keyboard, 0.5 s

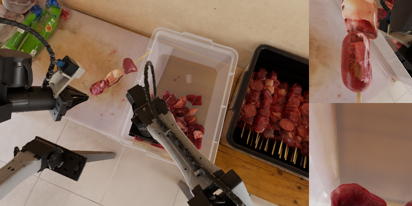R -39 706 59, -21 96 -19, 94 15 -29, 56. L -193 524 147, 63 74 23, 60 -27 -76, 3. Camera 742, 0 97 24, 100 0 0

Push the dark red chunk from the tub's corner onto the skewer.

R> x1 L> x3
